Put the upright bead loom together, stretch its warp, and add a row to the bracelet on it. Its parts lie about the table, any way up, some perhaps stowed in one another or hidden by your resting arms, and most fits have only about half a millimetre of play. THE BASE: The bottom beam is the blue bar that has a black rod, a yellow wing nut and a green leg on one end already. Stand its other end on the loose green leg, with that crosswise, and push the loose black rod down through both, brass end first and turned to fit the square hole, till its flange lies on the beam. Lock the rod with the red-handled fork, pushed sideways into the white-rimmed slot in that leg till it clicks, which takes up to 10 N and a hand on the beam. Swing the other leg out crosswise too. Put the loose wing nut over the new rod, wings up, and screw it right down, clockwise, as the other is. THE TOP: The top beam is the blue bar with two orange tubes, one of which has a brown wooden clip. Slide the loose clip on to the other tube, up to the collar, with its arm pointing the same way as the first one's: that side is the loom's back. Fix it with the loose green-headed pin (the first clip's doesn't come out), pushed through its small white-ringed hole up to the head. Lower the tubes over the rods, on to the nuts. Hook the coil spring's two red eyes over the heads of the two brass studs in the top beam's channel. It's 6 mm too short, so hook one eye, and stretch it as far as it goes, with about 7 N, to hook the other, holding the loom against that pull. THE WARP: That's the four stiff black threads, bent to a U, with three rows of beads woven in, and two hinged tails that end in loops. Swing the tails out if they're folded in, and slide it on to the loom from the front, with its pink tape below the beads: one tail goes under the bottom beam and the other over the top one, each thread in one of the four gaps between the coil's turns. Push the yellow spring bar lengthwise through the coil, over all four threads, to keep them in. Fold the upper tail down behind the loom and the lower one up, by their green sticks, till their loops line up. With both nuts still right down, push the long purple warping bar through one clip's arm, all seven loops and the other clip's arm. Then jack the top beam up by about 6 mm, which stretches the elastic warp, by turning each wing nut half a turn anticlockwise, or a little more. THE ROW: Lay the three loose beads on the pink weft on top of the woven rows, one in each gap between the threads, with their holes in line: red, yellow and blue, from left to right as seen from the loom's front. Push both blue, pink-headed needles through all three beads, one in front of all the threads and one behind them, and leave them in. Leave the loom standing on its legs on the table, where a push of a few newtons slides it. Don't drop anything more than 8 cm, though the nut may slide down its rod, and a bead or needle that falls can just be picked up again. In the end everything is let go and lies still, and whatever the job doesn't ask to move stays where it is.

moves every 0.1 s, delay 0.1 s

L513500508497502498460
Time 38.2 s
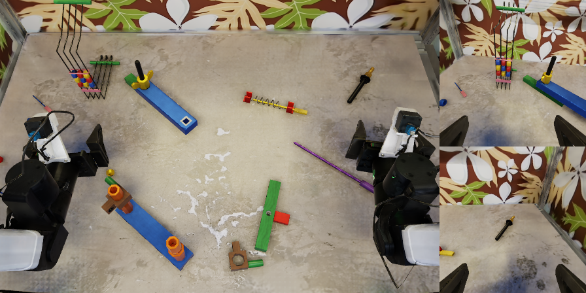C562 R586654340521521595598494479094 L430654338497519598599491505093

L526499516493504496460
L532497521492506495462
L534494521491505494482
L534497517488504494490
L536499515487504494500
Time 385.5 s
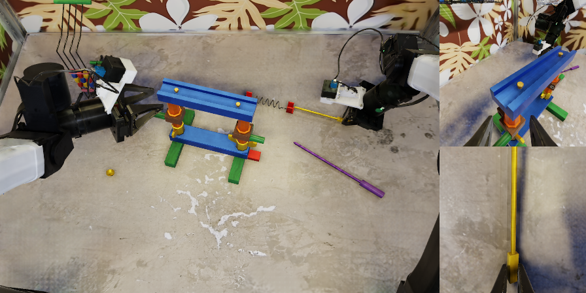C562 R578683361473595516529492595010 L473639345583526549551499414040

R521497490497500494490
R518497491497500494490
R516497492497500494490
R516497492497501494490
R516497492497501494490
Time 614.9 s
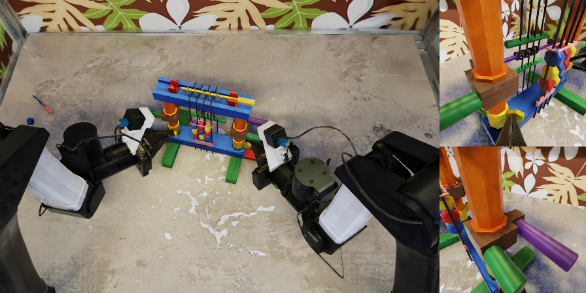C562 R518666339445518581583500556000 L476666343579519558559500419000

R513497485498494498500
R512496485498492498500
R509498486499491497500
R504502487499487498500
R498505487500484498500
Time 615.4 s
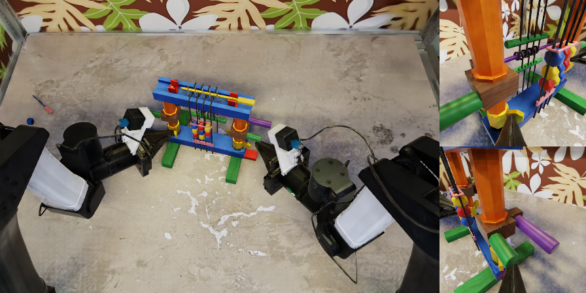C562 R522664335438519576578501563000 L476666343579519558559500419000

R497506489500487498500
R495506488501487499500
R494507489501485499500
R496506491501488499500
R496504493502487500500
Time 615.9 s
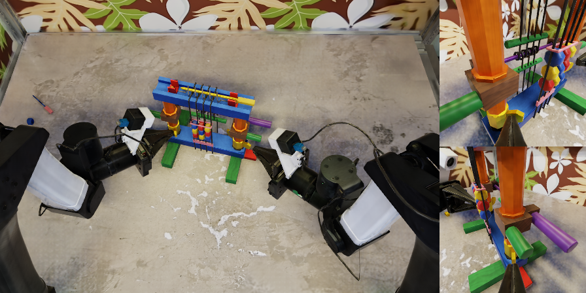C562 R520665332427519565567502575000 L476666343579519558559500419000

R493502492503485500500
R495503494503488500500
R498502495502492500500
R499502496502496499500
R501501498
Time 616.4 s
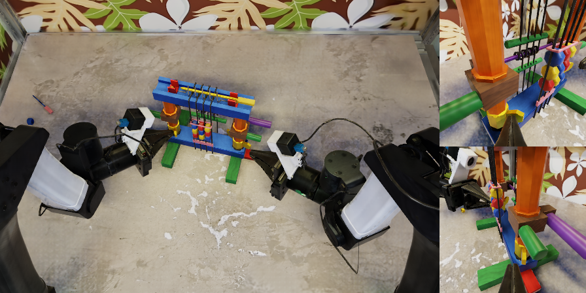C562 R518665330419517555556501583000 L476666343579519558559500419000

R502502500
R503502500
R502502500
R502502500
R501502500
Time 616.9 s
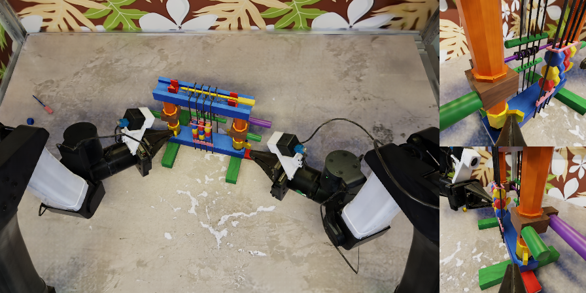C562 R518665329418517555555500583000 L476666343579519558559500419000

R501502500
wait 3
R497501502
R494502504
R494501504
R493500506
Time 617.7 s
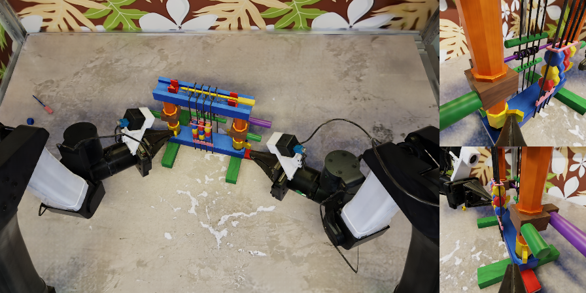C562 R518666330418518555555499583000 L477666343579519558559499419000

R492500506
R491501506
R491503506
R492504506
R492505506
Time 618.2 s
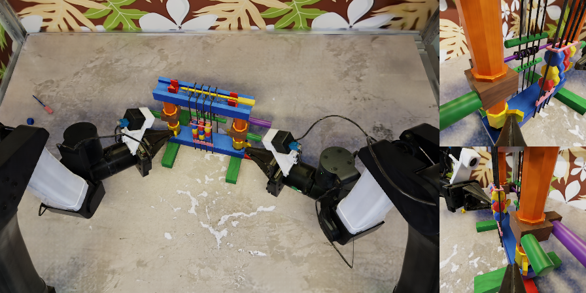C562 R516665332417516554554498584000 L477666343579519558559499419000

R494505504
R496505503
R498505502497501500500
R498504502
R498503502
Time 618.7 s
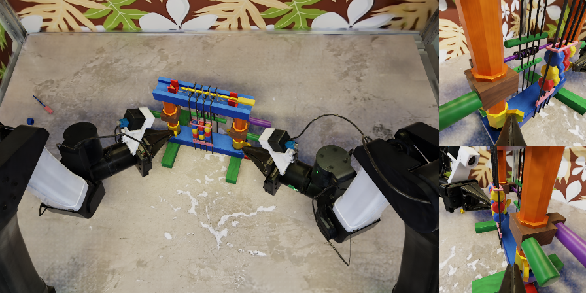C562 R515666332417516554554498584000 L477666343579519558559499419000

R498502502
R498501502
R499502501
hold
hold
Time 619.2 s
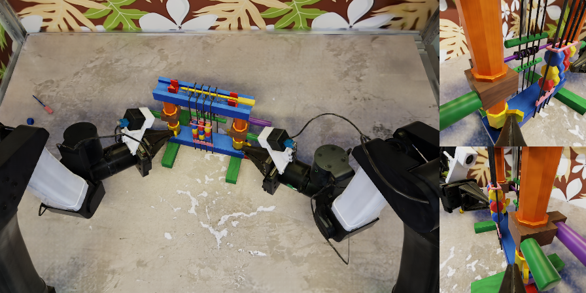C562 R515666333418517554555500584000 L477666343579519558559499419000

hold
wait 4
R500499501501501500500
R502499503
R503499504501502499500
R504499504
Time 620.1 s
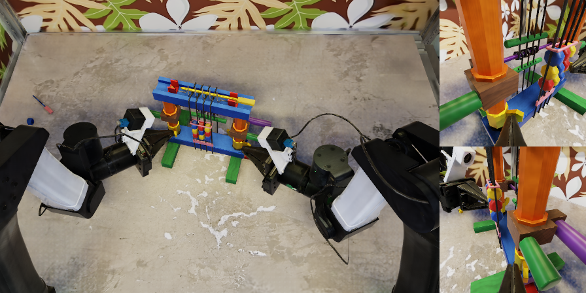C562 R514667333418517554555500583000 L477666343579519558559499419000

R506499505
R506499505
R507498506
R507497506
R507497506
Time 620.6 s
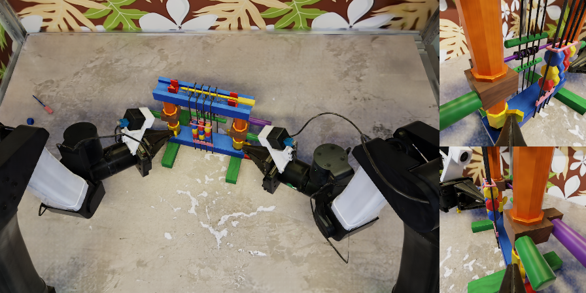C562 R515667334419518555556500583000 L477666343579519557559499419000

R506497506
R507497507
R507497507
R506497506
R505497505
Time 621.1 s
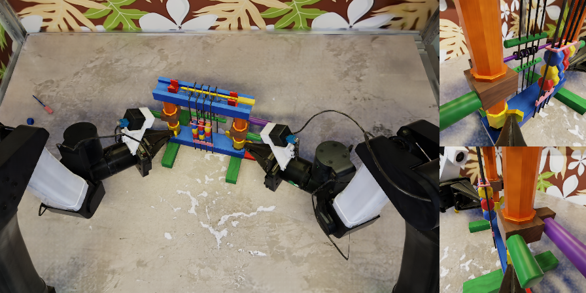C562 R516667335419518555556501583000 L477666342580519557559499419000

R505497504
R505497504
R505497504
R505497504
R504497503
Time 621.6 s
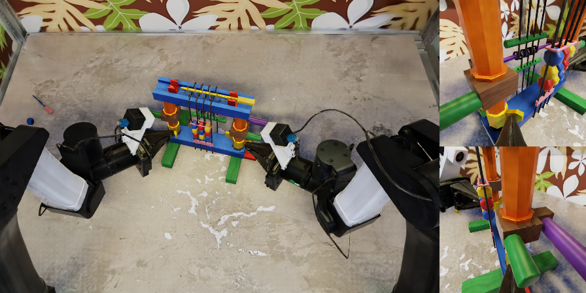C562 R516667335418518555556501583000 L477666342580519557559499419000

R502497502
R502497502
R501497502
R501497502
R501497502
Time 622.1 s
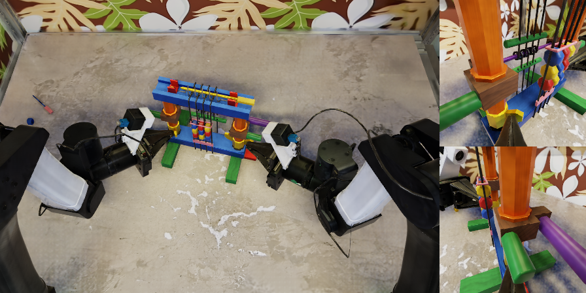C562 R517667336418518555556500583000 L477666342580519557559499419000

R500497501
R500497501
R500497501
R500497501
R500497501
R500498501
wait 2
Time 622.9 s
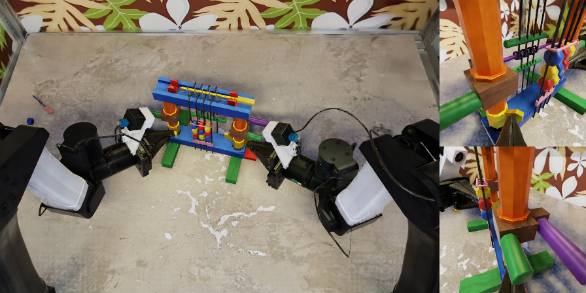C562 R517667336418518555556500583000 L477666342580519557559499419000

hold
R499500500500500501500
hold
R500500500
R500500501
R501500502
R501500503
R502502502
R502503502
R502503502
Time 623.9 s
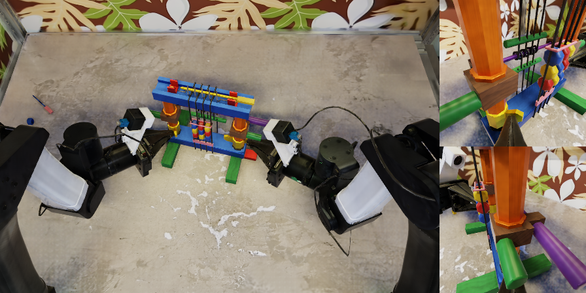C562 R517666337419516556556499583000 L477666342580519557559499419000

R502503503
R501504502
R500506501497498500500
R500507500497495499500
R499508500496492499500
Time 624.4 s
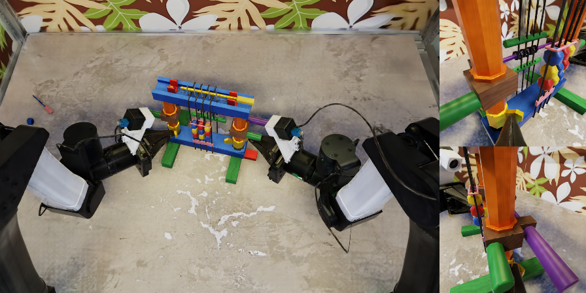C562 R518664339419515557557498582000 L477666342580519557559499419000

R499510497496492499500
R497512494496493498500
R496513490495494498500
R495515489495494498500
R495515489495494498500
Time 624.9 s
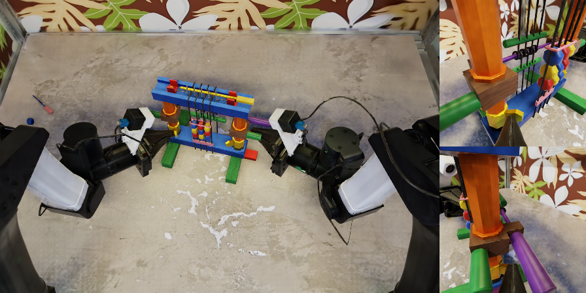C562 R519663342418513556556497583000 L477666342580519557559499419000

R495515489495494498500
R496514490495495498500
R497512493496497499500
R499507496497498499500
R500504498
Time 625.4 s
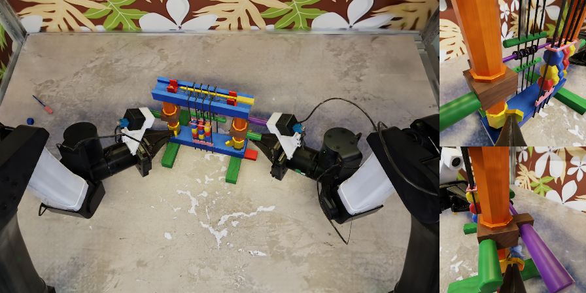C562 R518666340416516552552499585000 L477666342580519557559499419000

hold
hold
hold
hold
R500498500
hold
hold
R501498501
R501498501
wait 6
R511496492 L494499497
R522494483 L488499495500499500500
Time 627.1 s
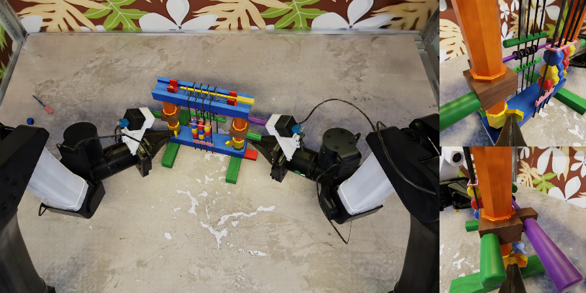C562 R518667339416518551552501586000 L477666342580519557559499419000

R533490478 L486498491
R535486479503500500500 L484495491
R523487484504498500500 L490493493
R523487487502498499500 L490493492
R527489489500498498500 L489494490
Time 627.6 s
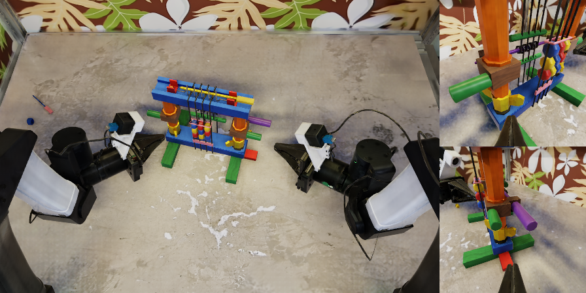C562 R532664333419519555556500583000 L472666340579520558560498420000

R534488493498501497500 L477494486501500501522
R534490498496502495500 L468493483500499502522
R519499496493500496500 L474495486499499501516
R518500496491500496500 L474499493497497502500
R522497498490502496500 L472505498494495502500
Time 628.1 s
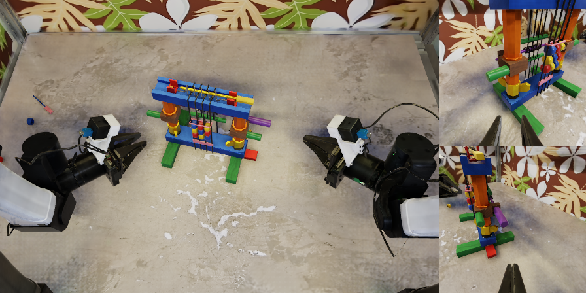C562 R545656333423521561561495579000 L461662336576519562563500423022

R529489498491504495500 L465509506492490503500
R530484496491505495500 L461510514490486503500
R518494493491502497500 L474510512491490502500
R515497487489501498500 L472509518491487503500
R516497483488502498500 L467508522491484504500
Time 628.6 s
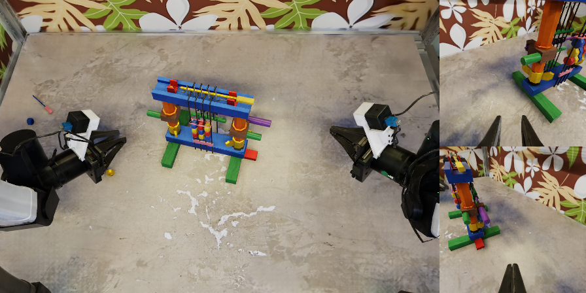C562 R557649333431528567568494573000 L450664339567526569572495431022

R514492485491501499500 L469506521493485504500
R514485483493502499500 L464506522492483504500
R513487478491502499500 L461508521491482504500
R511490479491501500500 L465506518491484504500
R510486476492501500500 L461505517491482504500
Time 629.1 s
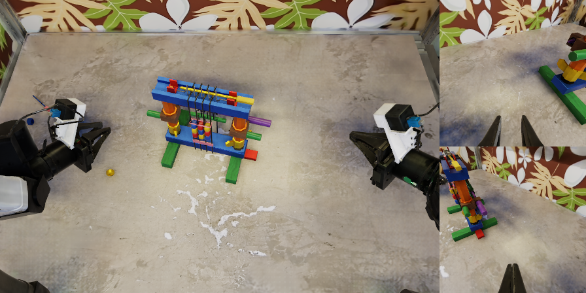C562 R565643328438535570574495568000 L438666346553535578584494446022

R509487471490501501500 L458505515490481504500
R505489474491501501500 L463505513491483503500
R499492481494498502500 L459504512491482504500
R494500489494497503500 L457504510490481504500
R494503493495497504500 L462503508491483503500
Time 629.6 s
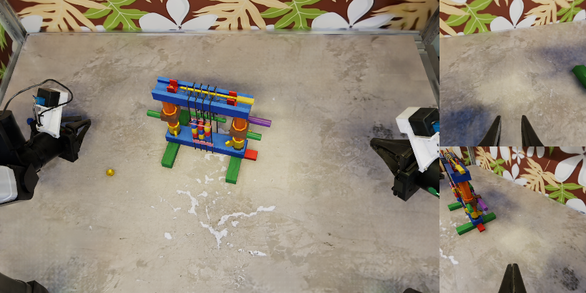C562 R569638321443541571577496564000 L425668351535544582593494463022

R495499496497497503500 L458501506491482504500
R496497498498497503500 L455501504490481504500
R496497499499497503500 L461500503491484503500
R497496500500497502500 L458499501491482504500
R498496500 L457500498490482504500
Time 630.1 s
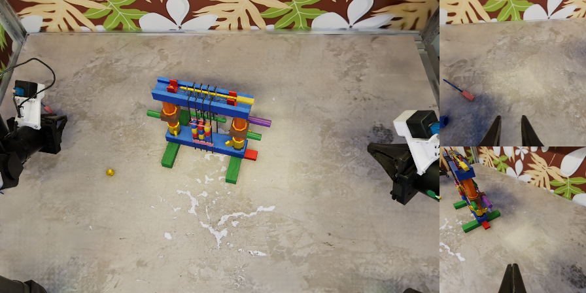C562 R568640320441542569576500565000 L411668353517554583598495483022

R499497500 L462500497491484504500
R500498500 L462499497491484504500
L466500496492486503500
L468499496493486503500
L472499497494488503500
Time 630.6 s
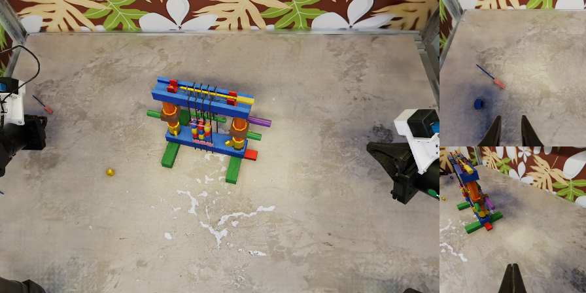C562 R568639319439541568575501567000 L399669352501562578600499500022

L477501498495490503500
L480502499495492502500
L481503500496492502500
L482505500496493501500
L484507500496493501500
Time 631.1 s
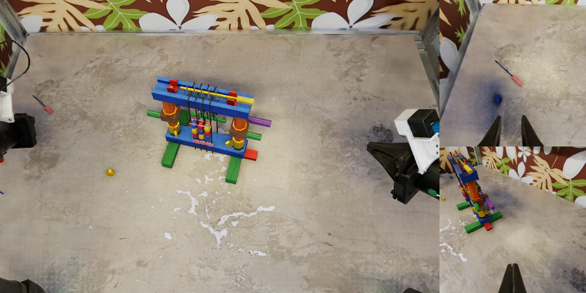C562 R568639320439541568575500567000 L393669352492565576600502509022

L484510500495493500500
L484510500495493500500
L486508500496494500500
L489507499497495500500
L491506499497496500500
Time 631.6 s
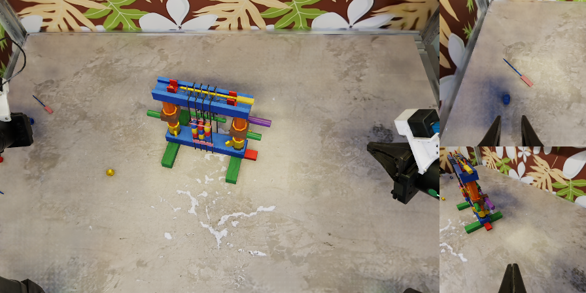C562 R568639320439541568575500567000 L390670352488567574599503513022

L493506500497497500500
L493506500497497500500
L493506500498497500500
L494505500
L496503499
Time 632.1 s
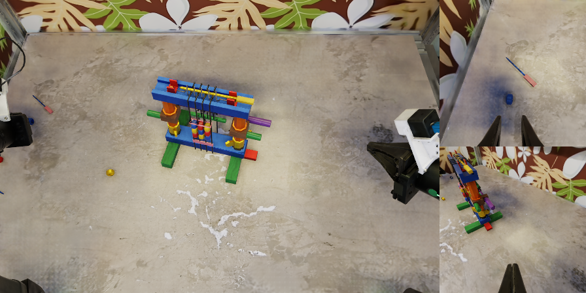C562 R568639320439541568575500567000 L389671352487568572599503515022

L498500500
hold
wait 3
L500502501
L499505503500502500500
L499506504
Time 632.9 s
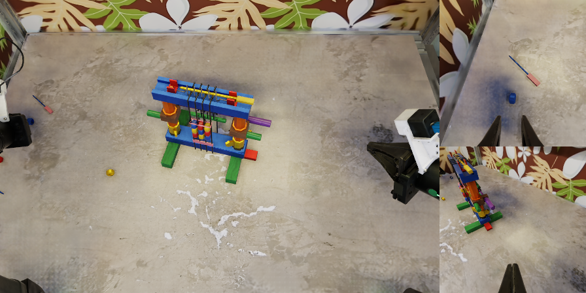C562 R568639320439541568575500567000 L388672352486568572599503516022

L498507505
L500505506501503501500
L500503508502504501500
L499502509502504501500
L499502510503505501500
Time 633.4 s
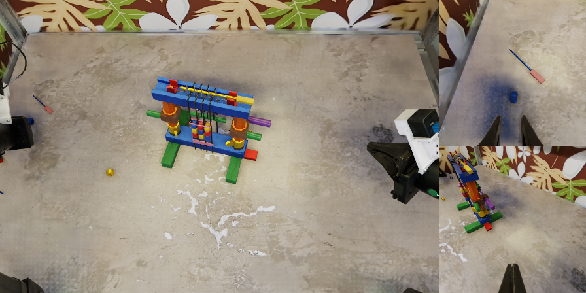C562 R568639320439541568575500567000 L387676352487571570599503516022

L500501509503505501500
L502502509503505501500
L502502509503505501500
L502502510503505501500
L502502510504504501500
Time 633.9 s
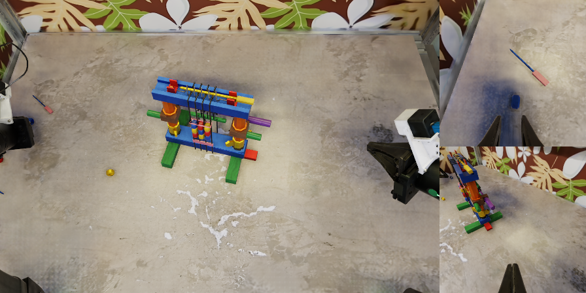C562 R568639320439541568575500567000 L386678354488571569599503515022

L503502510504504501500
L503502510504504501500
L503502510503504501500
L503502511503504501500
L504501511503503501500
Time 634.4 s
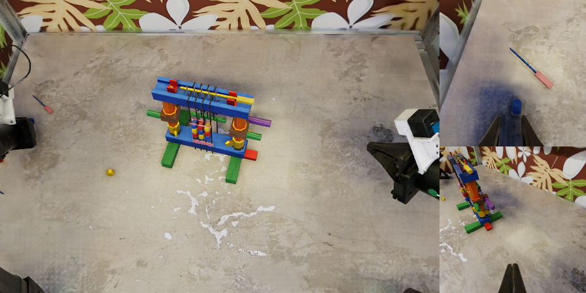C562 R568639320439541568575500567000 L385681355488571570599503514022

L504500509503503501500
L504498507503503501500
L504497506503503501500
L504497506503503501500
L504497506503503501500
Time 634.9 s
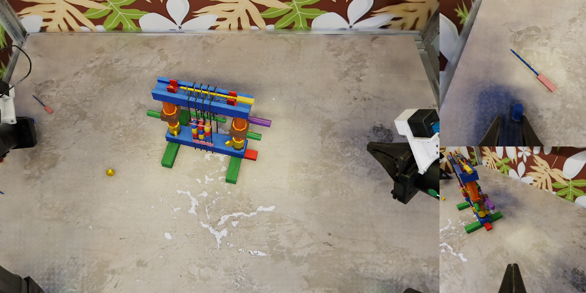C562 R568639320439541568575500567000 L385682356488571570599503514022

L504497506503503501500
L504498505502503501500
L504498503502503500500
L504499502
L503500501
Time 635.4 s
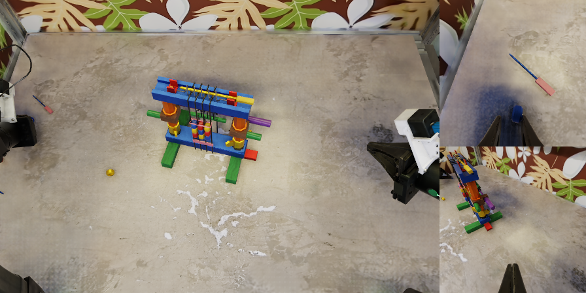C562 R568639320439541568575500567000 L385681358489569572599503513022

L502501500
L501502499
L501502499
hold
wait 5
L500501499499499500478
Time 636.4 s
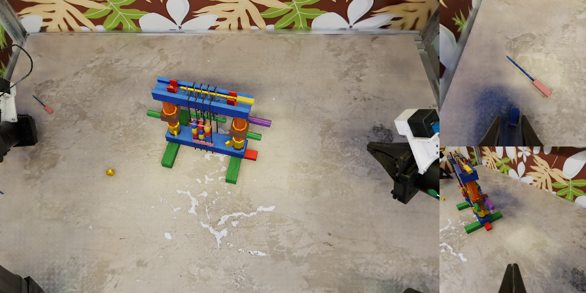C562 R568639320439541568575500566000 L386681358490568573599503511022

L500501499499499500478
L500501499499499500491
L499501498499499500491
L499501498499499500491
L499501498
L499501498
L499501498
L499501498
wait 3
L500501499500500500514
L500501499500500500510
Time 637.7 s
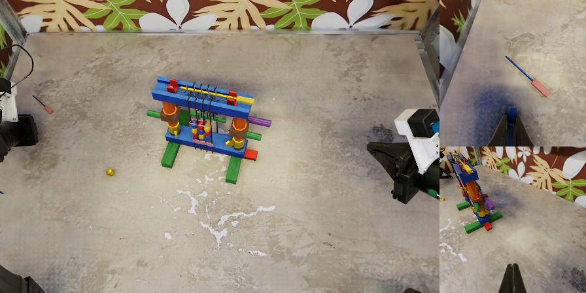C562 R568639320439541568575500566000 L386681358490568572599503511010

L500501499500500500508
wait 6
L500498501
L500498501
L500498501
L500498502
L500498502
L500498501
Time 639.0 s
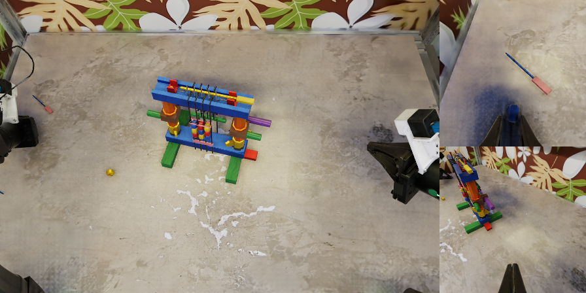C562 R568639320439541568575500566000 L386682358489569572599503512019

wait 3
L500499502
L501499503
L500499503
L500499503
L500499503
L500499503
L500499503
L500499503
L500499503
L500499503
L500500502
hold
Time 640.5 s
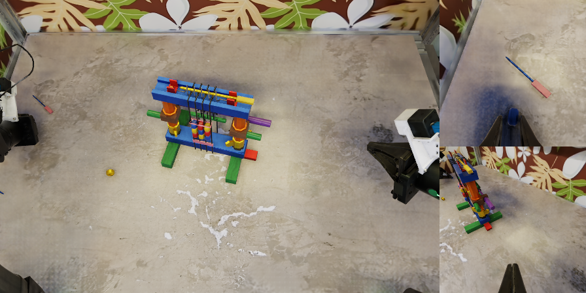C562 R568639320439541568575500566000 L386681359489568573599504511019

L500502499
L500502499
hold
hold
L500501499499500500481
L500500499499500500481
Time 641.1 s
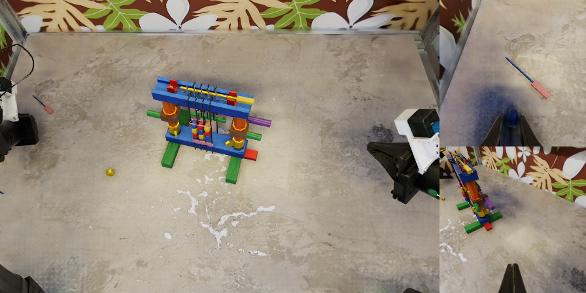C562 R568639320439541568575500566000 L386681359489568573599503511014

L500501499499500500491
L500500499499500500491
L500500499499500500491
hold
hold
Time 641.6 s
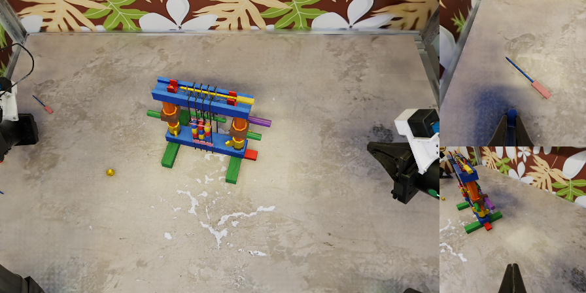C562 R568639320439541568575500566000 L386681359489568572599503511009

hold
hold
L506479494
L511457489
L528444485503501500491
L542438484508502500491
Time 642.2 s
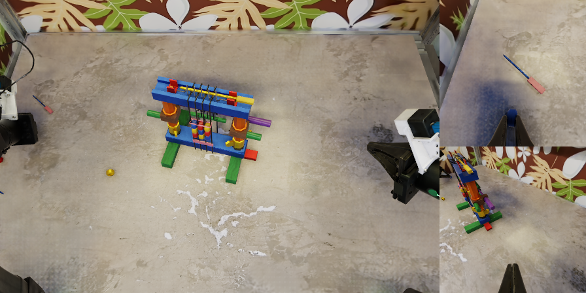C562 R568639320439541568575500566000 L388676357490570571599503511009

L548456483509503498491
L546476482506503497491
L539485483505501497491
L525488488504500498491
L525482490507500498491
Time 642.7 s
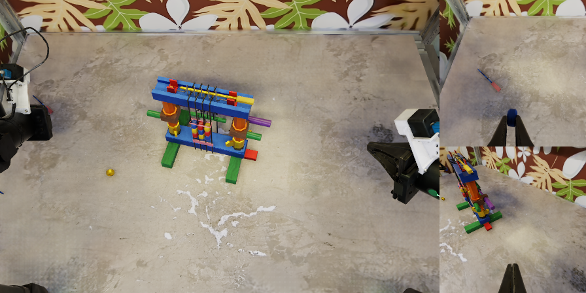C562 R568639320439541568575500566000 L407661352495563577600502504009

L527478491509500498491
L535477488511501498491
L527478493511501499491
L525475494513501499491
L525474494514501499491
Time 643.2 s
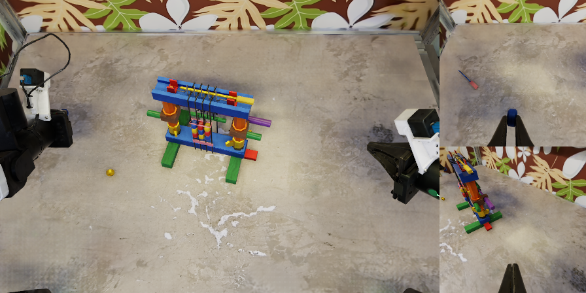C562 R568639320439541568575500566000 L420656348500559581600500500009

L532472491515502498491
L525474495513502498491
L524473496514501498491
L526474494515501498491
L533473490516502498491
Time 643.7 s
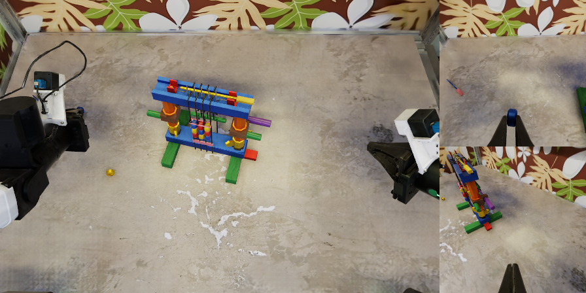C562 R568639320439541568575500566000 L432650345505550586600499495009

L524474493514501497491
L522472495515500497491
L525472494515500497491
L533472490516501497491
L523475493514500497491
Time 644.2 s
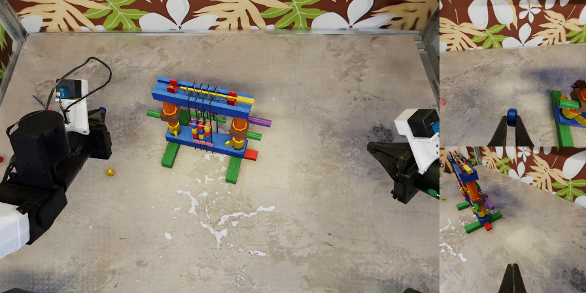C562 R568639320439541568575500566000 L446645341512540591599499488009

L520473494514499496491
L522473494515499496491
L531471490516501495491
L523475492513500495491
L521476493513499495491
